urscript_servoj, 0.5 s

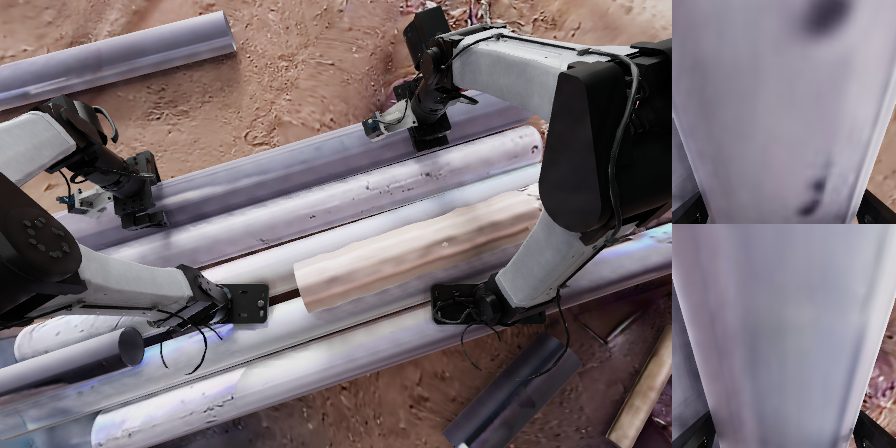R joints 18 115 72 -43 -1 -90, 350 -132 83, 7 3 -100, 95 30 7, 90. L joints 32 98 50 -49 -2 -76, 197 380 79, -13 -4 -99, 95 30 -13, 95. Camera 44 19 707, 17 1 -99, 0 -100 -1
servoj([0.3098, 2.0045, 1.2529, -0.7473, -0.0090, -1.5661]) # right
rq_move(12) # right
servoj([0.5561, 1.7175, 0.8737, -0.8544, -0.0303, -1.3236]) # left
rq_move(0) # left

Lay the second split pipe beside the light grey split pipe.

servoj([0.3079, 1.8587, 0.9889, -0.4953, 0.0110, -1.5693]) # right
rq_move(57) # right
servoj([0.6031, 1.5253, 0.6725, -0.7201, 0.0075, -1.2803]) # left
rq_move(57) # left
